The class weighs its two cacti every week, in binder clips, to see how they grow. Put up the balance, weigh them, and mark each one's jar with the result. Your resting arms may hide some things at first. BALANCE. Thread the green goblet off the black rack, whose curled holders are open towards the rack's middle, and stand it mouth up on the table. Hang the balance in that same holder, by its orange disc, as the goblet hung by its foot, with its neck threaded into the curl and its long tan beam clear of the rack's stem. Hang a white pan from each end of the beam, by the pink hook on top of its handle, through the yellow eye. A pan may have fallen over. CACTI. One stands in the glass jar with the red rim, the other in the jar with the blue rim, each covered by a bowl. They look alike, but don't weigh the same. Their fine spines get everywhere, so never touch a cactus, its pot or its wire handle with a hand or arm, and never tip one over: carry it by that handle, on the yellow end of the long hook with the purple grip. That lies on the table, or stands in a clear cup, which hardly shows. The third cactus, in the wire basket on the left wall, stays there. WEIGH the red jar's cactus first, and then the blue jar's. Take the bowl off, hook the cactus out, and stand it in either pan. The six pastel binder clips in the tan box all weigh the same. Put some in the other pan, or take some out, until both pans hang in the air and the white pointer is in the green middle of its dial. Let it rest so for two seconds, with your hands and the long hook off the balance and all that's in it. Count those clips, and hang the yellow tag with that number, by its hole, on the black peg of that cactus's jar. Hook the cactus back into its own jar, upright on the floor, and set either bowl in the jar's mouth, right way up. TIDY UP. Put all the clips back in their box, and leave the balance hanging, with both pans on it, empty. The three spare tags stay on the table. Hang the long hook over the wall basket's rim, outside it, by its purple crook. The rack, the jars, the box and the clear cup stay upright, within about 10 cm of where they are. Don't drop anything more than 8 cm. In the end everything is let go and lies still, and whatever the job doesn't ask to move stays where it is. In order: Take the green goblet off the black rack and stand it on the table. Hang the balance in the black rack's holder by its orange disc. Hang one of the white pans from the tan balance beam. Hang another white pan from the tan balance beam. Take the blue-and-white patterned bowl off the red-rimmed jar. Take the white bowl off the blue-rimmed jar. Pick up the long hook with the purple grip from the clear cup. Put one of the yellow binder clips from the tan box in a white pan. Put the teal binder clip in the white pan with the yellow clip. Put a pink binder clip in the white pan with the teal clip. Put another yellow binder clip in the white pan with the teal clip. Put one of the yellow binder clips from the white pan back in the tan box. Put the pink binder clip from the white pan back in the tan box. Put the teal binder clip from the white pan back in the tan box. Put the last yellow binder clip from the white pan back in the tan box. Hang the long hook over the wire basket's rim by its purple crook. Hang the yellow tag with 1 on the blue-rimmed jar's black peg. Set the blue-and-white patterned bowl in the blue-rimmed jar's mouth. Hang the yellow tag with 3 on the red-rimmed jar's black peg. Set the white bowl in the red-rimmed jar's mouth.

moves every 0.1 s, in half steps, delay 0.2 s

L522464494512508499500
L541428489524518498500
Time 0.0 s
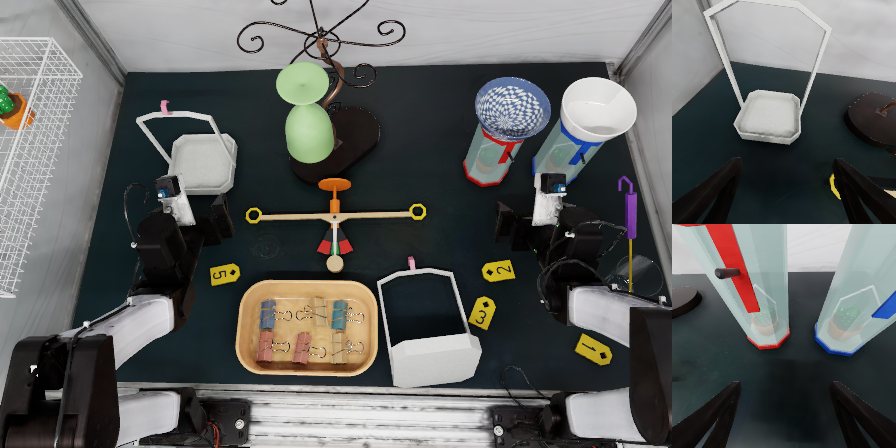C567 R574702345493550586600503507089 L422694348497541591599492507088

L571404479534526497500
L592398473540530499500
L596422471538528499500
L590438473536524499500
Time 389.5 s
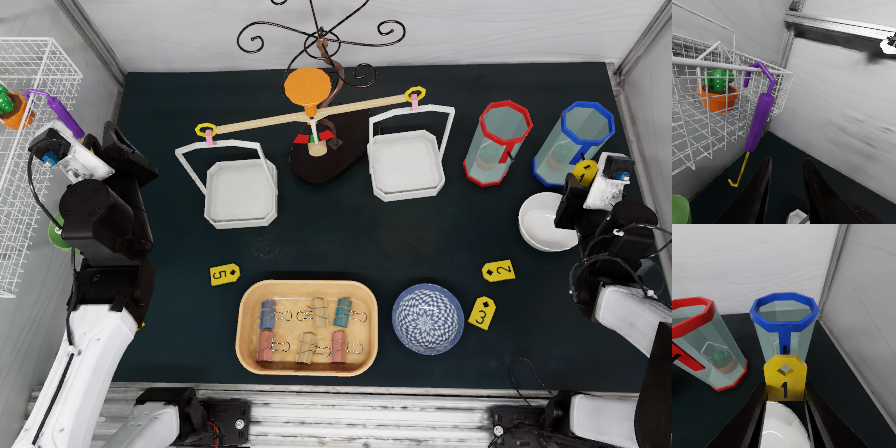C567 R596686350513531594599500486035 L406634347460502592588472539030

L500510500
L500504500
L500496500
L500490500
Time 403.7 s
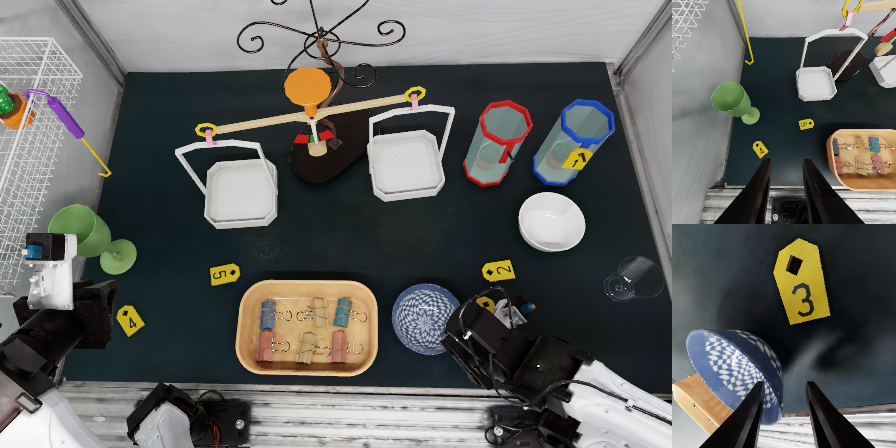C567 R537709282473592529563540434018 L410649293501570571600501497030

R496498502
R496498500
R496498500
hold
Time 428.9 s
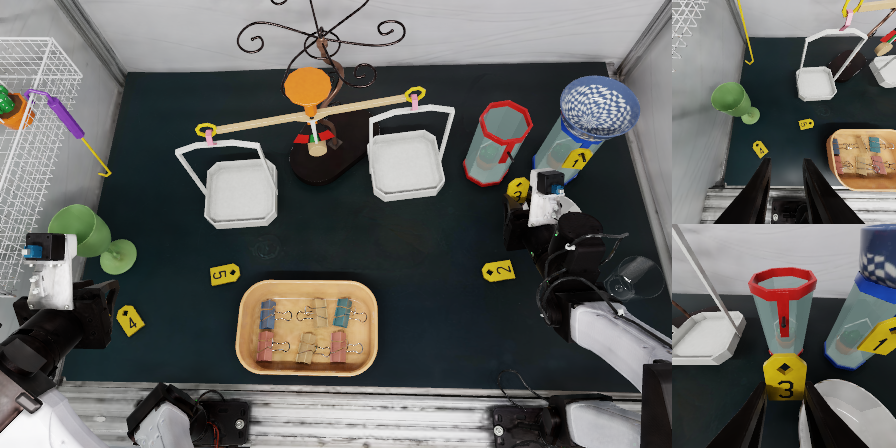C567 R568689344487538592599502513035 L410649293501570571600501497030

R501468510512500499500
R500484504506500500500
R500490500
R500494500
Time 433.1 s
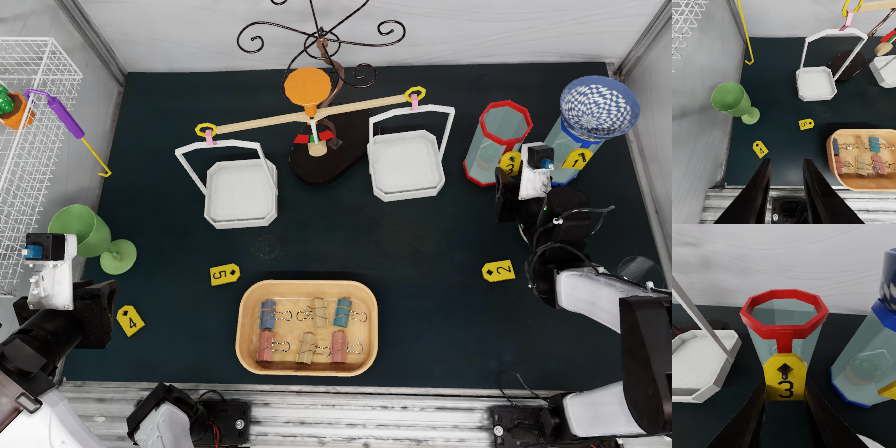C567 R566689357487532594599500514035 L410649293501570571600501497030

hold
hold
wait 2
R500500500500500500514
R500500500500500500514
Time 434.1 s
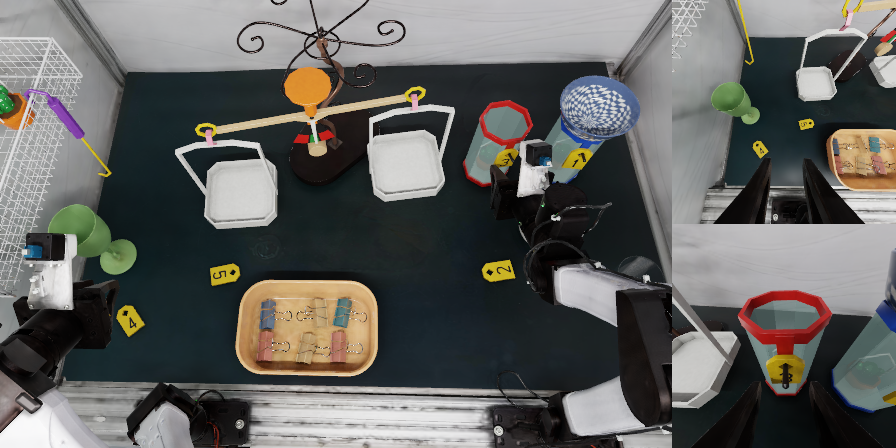C567 R565689358487531594599500514048 L410649293501570571600501497030

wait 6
R504494478
R507488457
R509484437498500498500
R511484427494500496500
R509498439483498491494
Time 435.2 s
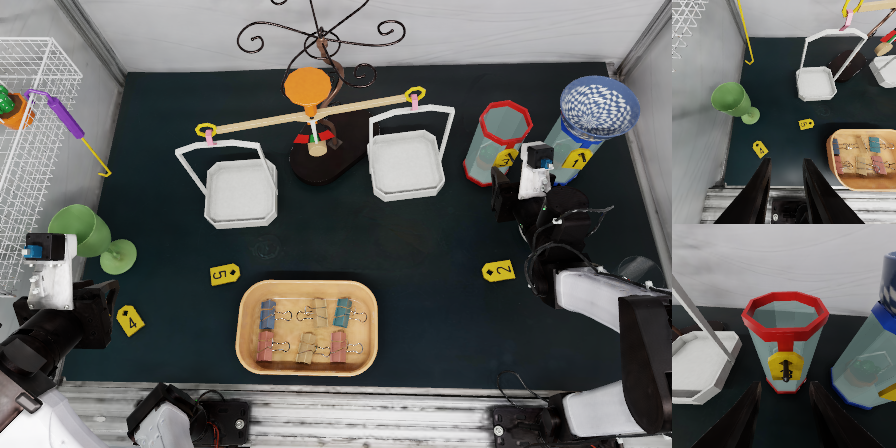C567 R566687354487530594599500514048 L410649293501570571600501497030

R508516451473496486494
R507536461458494477494
R508542467450492472500
R508534467447490468500
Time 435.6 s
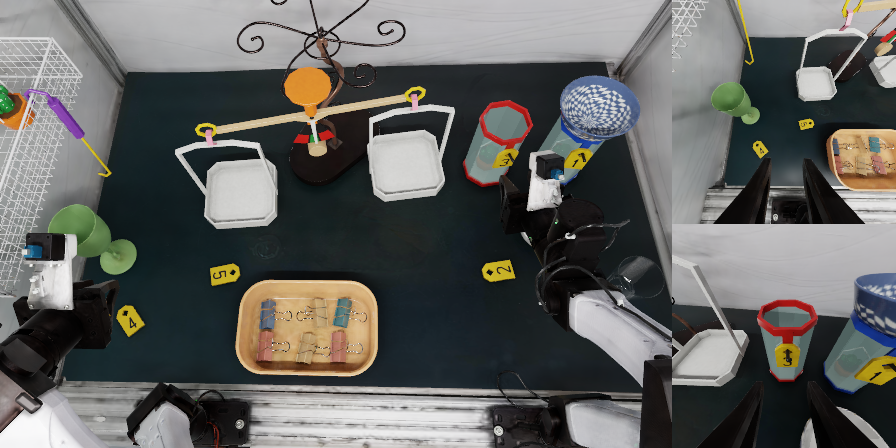C567 R566683348487536593599497515042 L410649293501570571600501497030

R511536459445490466500
R514540443441490466500
R513540431439490466500
R512536419439490468500
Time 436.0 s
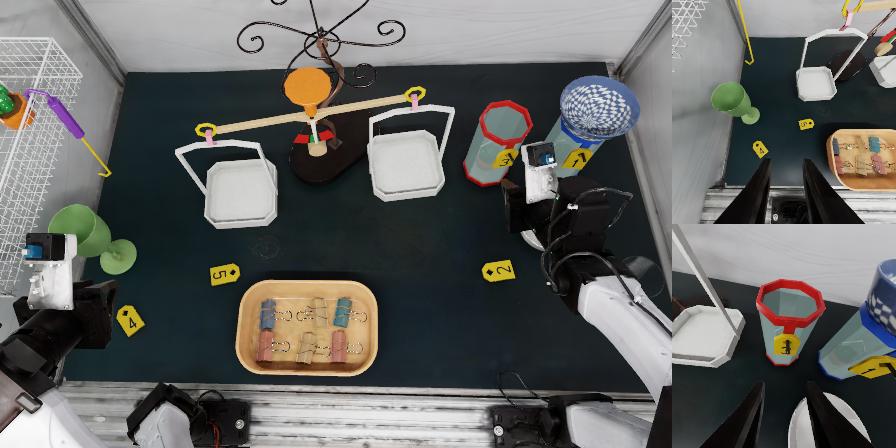C567 R567684347490555583597488520041 L410649293501570571600501497030

R513532411441488468500
R517534408441488468500
R519538408439488468500
R515532427454490477500
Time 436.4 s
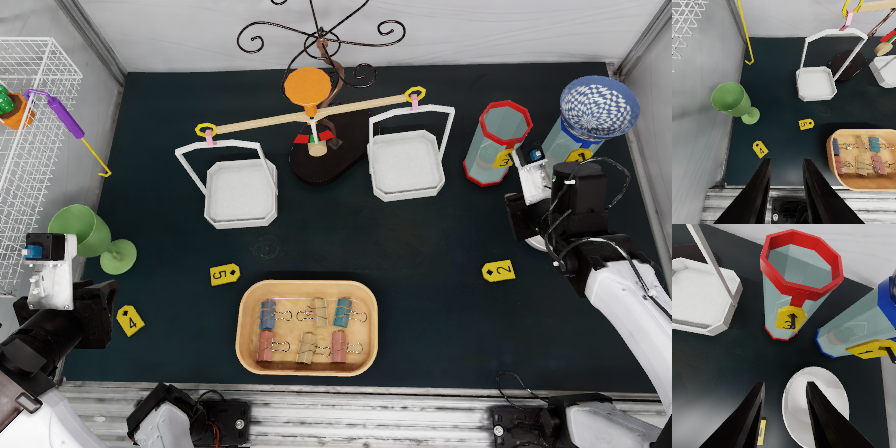C567 R569686339496574567594480528041 L410649293501570571600501497030

R515542437454490479500
R514552445454490479500
R513548453458490481500
R509538461465490483500
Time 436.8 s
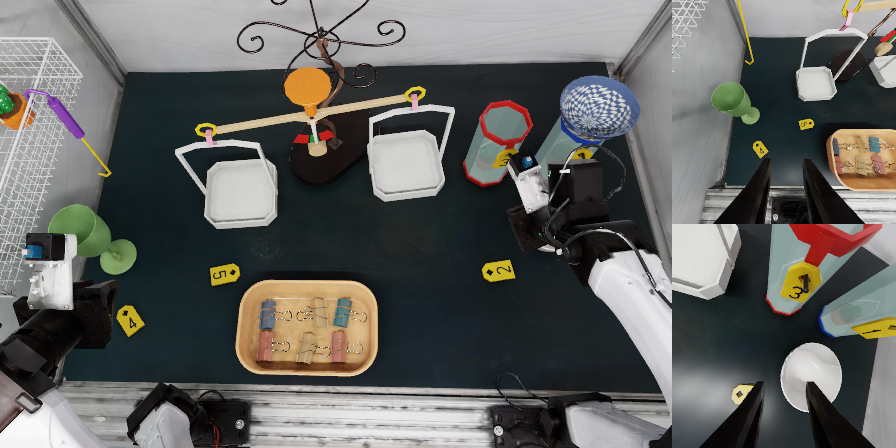C567 R570689333502586552591477535041 L410649293501570571600501497030

R508530467471492486500
R506526473473492488500
R506528475473492488500
R506528475473492488500
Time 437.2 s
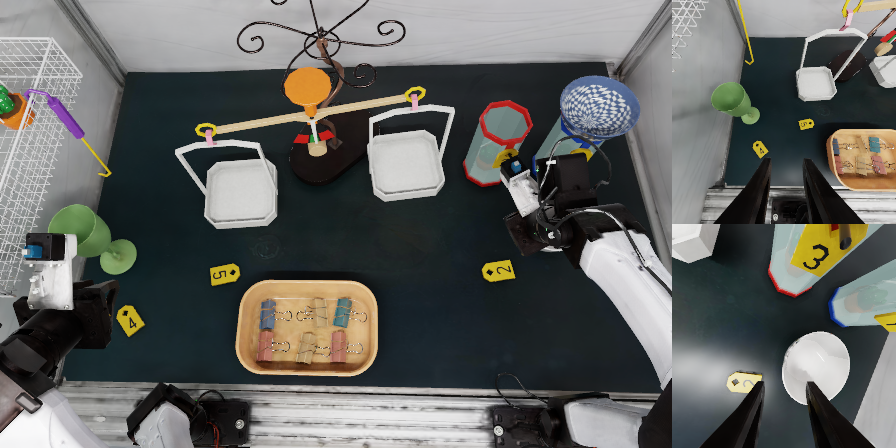C567 R571694331506591541588476540041 L410649293501570571600501497030

R506526475475492488500
R506520473479494492500
R506512473483494493500
R504508474488496495500
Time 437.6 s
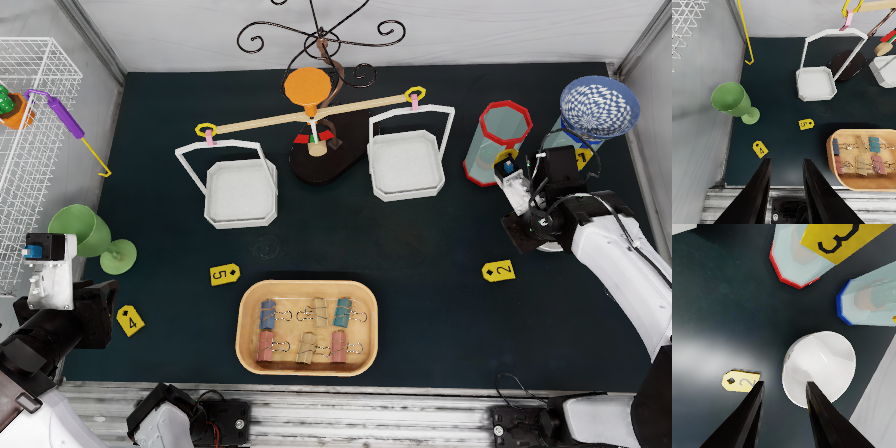C567 R572697332509593534587475544041 L410649293501570571600501497030

R502506476488496497500
R502506478488496497500
R502506478488496497500
R501506480490496499500
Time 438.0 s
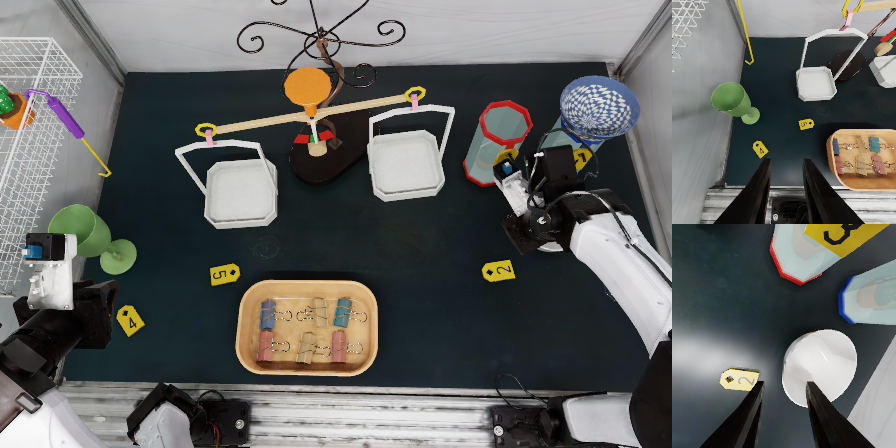C567 R572697331510594532586475545041 L410649293501570571600501497030

R501506484494498498500
R499504490
R500504496
hold
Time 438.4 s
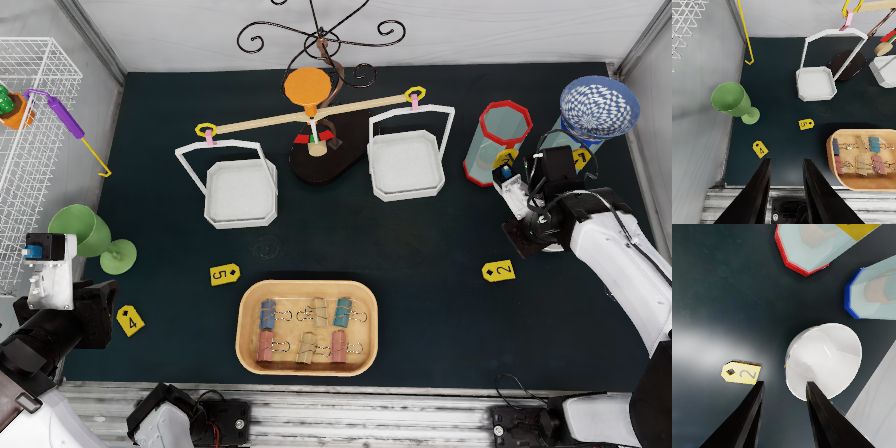C567 R572697329510595529585476546041 L410649293501570571600501497030

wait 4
R504518502
R507528508
R507526510
R507526516
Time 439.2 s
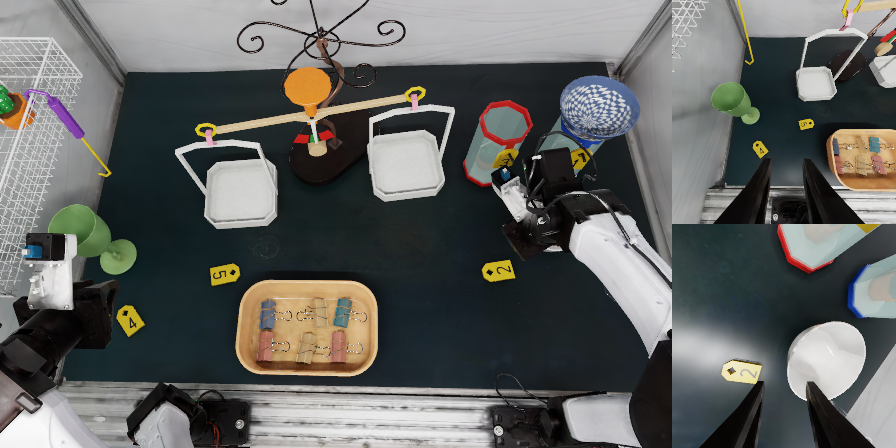C567 R572699328511595529585476547041 L410649293501570571600501497030

R505524518
R507524516
R507518514
R507516514
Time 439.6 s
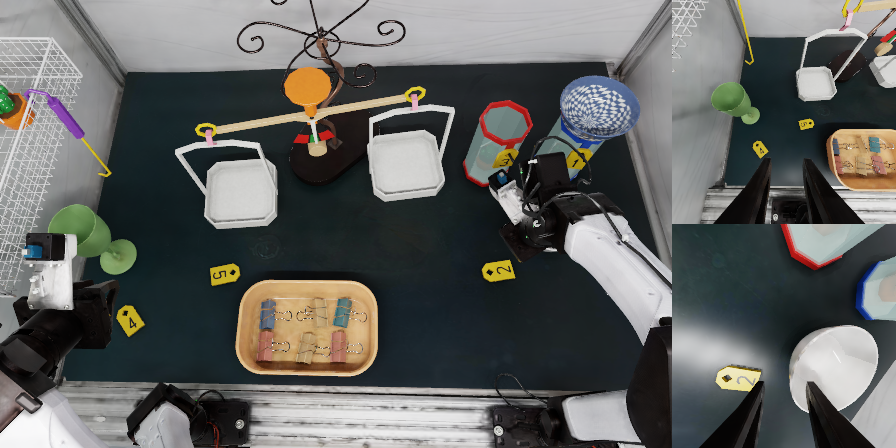C567 R572703329511595528585476548041 L410649293501570571600501497030

R505516514
R505520512
R505522510
R505514510
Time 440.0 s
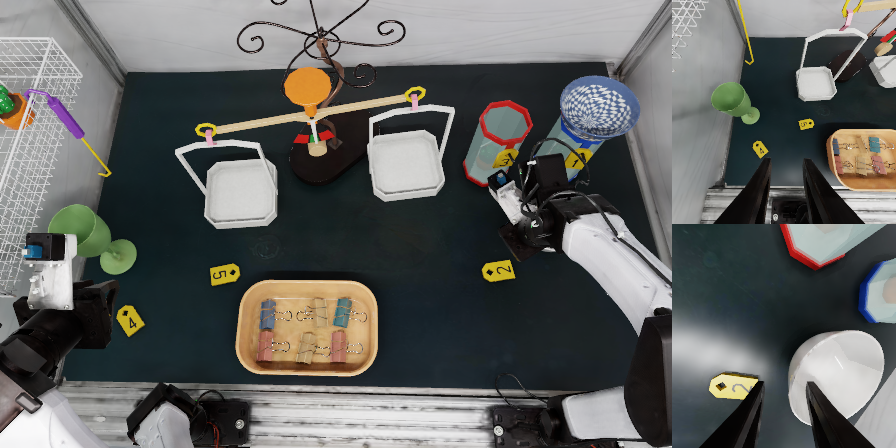C567 R573706330511595529585476548040 L410649293501570571600501497030

R505508510
R505504508
R504504506
R504504504500502502460
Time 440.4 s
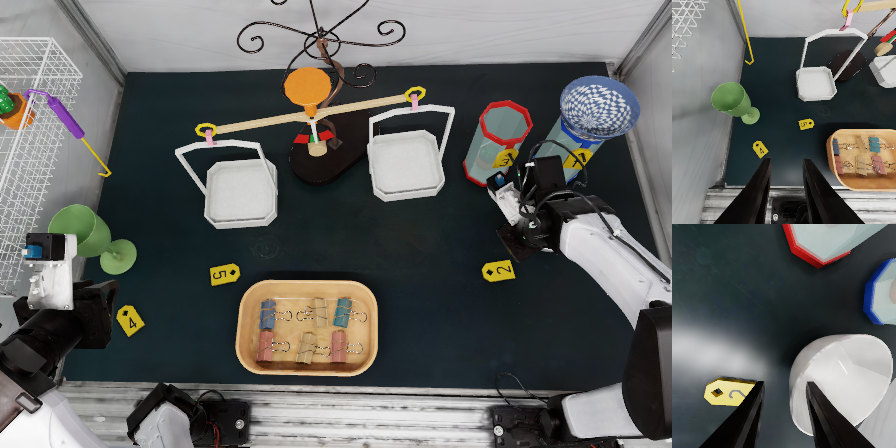C567 R573707331511595529585476547040 L410649293501570571600501497030

R504504504500502502460
R502504504500500502483
R498506500498500502495
R498506498
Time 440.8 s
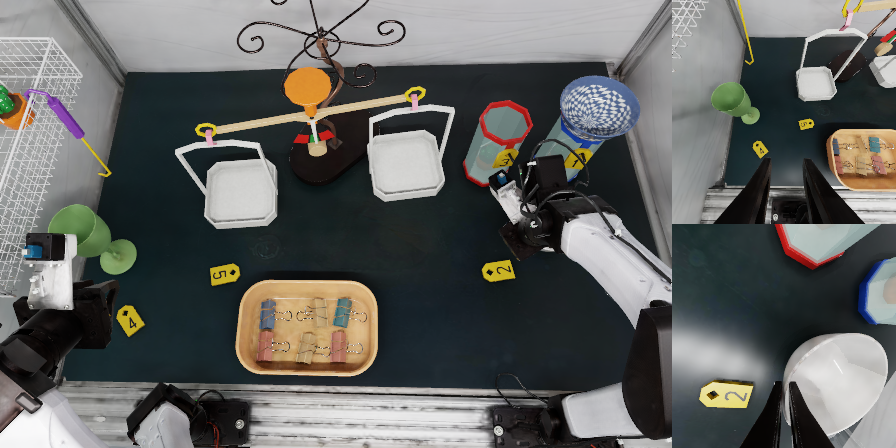C567 R574707331512595530585474546005 L410649293501570571600501497030

R498506498
R498506498
R498506498
R498506498
R498506498
R498506498
R498506496
R498506496
R498506496
R498506496
R498506496
R498506496
R498506496
R498506496
R496490496
R498474496
R498460496
R496446496
R496430500502496500496
